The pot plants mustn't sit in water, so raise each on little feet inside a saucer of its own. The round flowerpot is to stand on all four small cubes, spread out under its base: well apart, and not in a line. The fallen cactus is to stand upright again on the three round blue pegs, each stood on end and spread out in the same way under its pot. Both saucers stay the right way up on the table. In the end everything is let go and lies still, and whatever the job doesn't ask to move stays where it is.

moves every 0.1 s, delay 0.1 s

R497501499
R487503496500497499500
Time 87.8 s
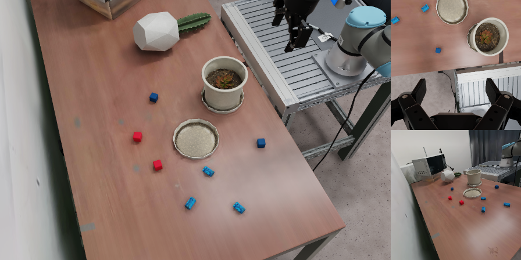C557 R554680430485599507474489596087

R472508492501493498500
R457512488501488498500
R444519485502485497500
R432527483502483497500
R422536483502480496500
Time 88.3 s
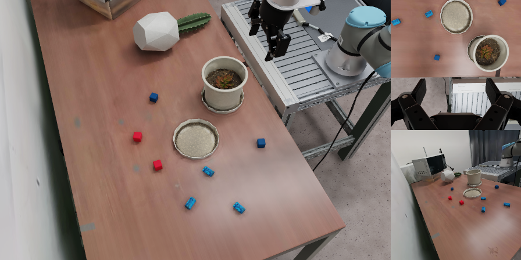C557 R537686425487599506459489591087

R416546484501478496500
R411555486501476495500
R409566489501476495500
R409575493501475495500
R413583497500475496500
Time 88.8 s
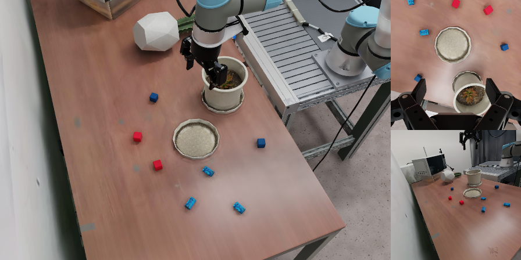C557 R498710419492600505429491570087

R418589501500475496500
R426593505499475496500
R434594508499476496500
R444591510499478497500
R453586511499481497500
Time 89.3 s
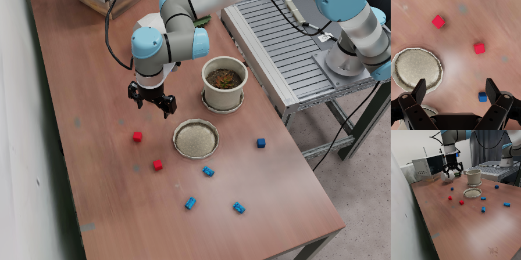C557 R463751420497600502407497537087

R463577511499483498500
R472565511499486498500
R481549509499490499500
R489530505499494499500
R495513502
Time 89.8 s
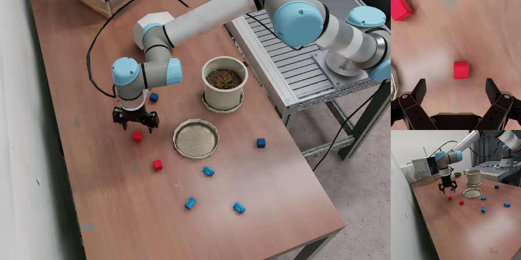C557 R449781424500600500401500515087

R498503500
hold
hold
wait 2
R500502500500500500483
R500502500500500500483
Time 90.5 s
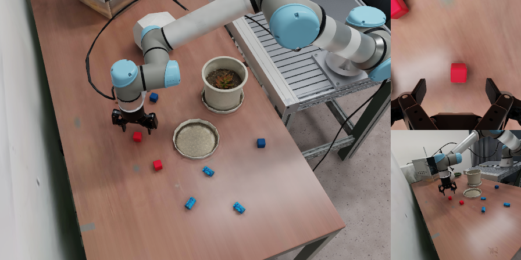C557 R448783424500600500401500513087

R499503500500500500483
R499503500
R499503500
R499502501
R499502501
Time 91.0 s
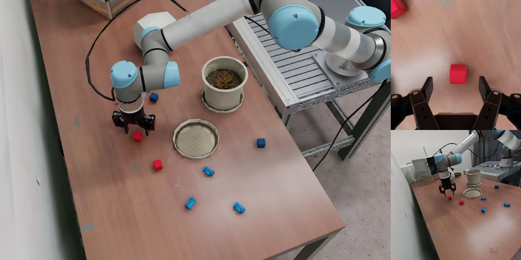C557 R448784424500600500401500513070

R499502500500500500486
R499502500500500500486
R499502500500500500486
R500503500
R499502500
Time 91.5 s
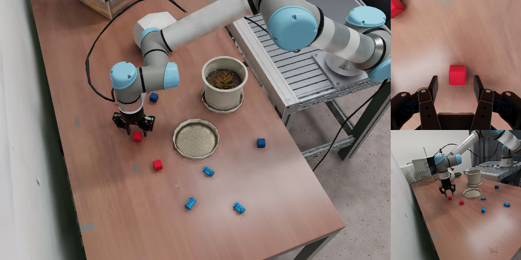C557 R448785425501600500401501513056

R499502500
R499502500
R499502500
R499502500
R500502500
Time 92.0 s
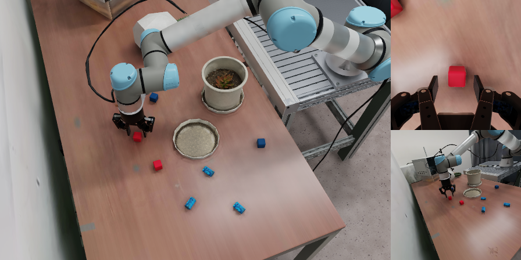C557 R448787425501600500401501513056

R500502500
R500503500
R500504500
R500503500
R500502500
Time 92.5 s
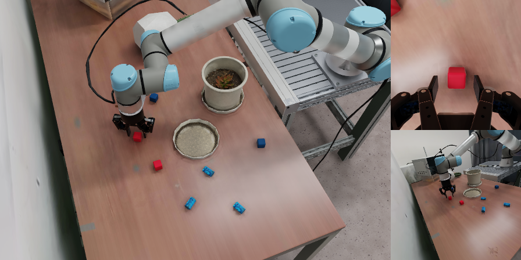C557 R447788425500600500401501513056

R500502500
R500503500
R500503500
R500503500
R500503500
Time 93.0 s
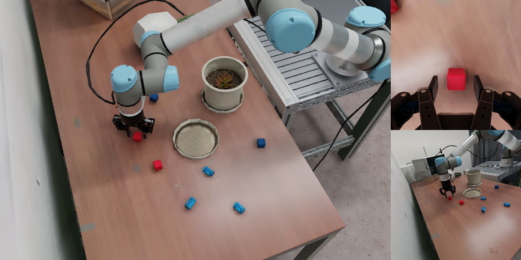C557 R447789425500600500401500513056

R500503500
R500502500
hold
R501502500
R500502500
R500502500
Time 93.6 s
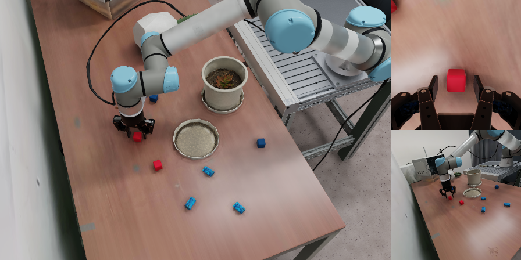C557 R447790425500600500401500513056

R500502500
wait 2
R500502500
R500502500
R500502500
hold
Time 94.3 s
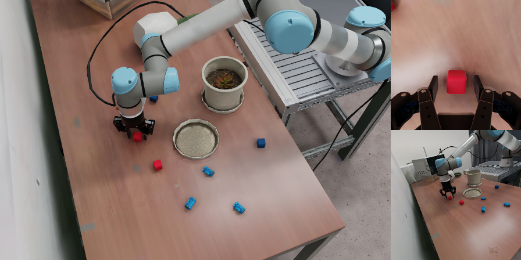C557 R447791425501600500401501513056

R500501500
R500502500
R500502500
R500502500
hold
R500502500
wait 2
